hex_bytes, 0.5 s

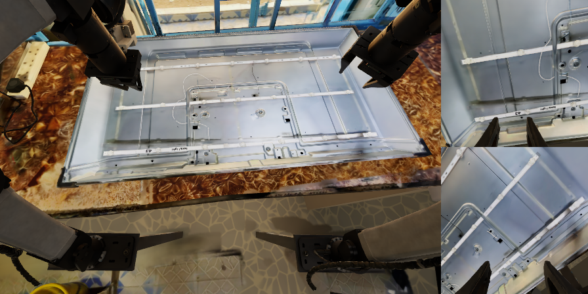R 310 342 318, 9 97 23, 76 9 -65, 60. L -216 372 315, 1 99 15, 100 0 -6, 31. Camera 552, 0 92 38, 100 0 0

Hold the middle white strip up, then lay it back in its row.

87B6649DF74572DAD27FE93CA23ADA80D69C855AC1
